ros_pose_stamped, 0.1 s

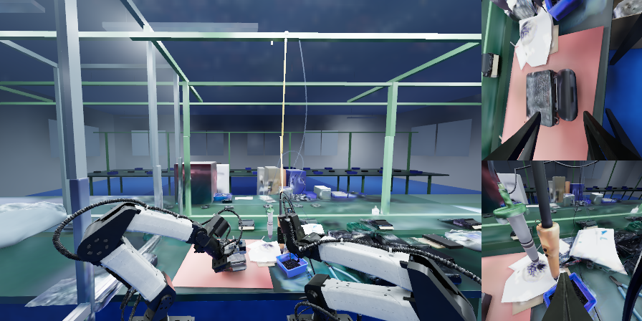R 248 -224 190, 95 -20 -26, -20 -98 1, 0. L 184 46 92, 43 -46 -78, -89 -10 -44, 60. Camera -417 4 562, 100 -1 -6, -1 -100 0
right_pose: {position: {x: 0.2484, y: -0.2243, z: 0.1899}, orientation: {x: 0.790, y: -0.079, z: 0.605, w: 0.064}}
right_gripper: {position: 0.0000}
left_pose: {position: {x: 0.1843, y: 0.0459, z: 0.0918}, orientation: {x: 0.663, y: -0.670, z: 0.334, w: 0.008}}
left_gripper: {position: 0.0599}

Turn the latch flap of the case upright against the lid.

right_pose: {position: {x: 0.2486, y: -0.2242, z: 0.1922}, orientation: {x: 0.789, y: -0.083, z: 0.606, w: 0.058}}
left_pose: {position: {x: 0.1905, y: 0.0396, z: 0.1049}, orientation: {x: 0.654, y: -0.656, z: 0.377, w: 0.003}}
left_gripper: {position: 0.0594}
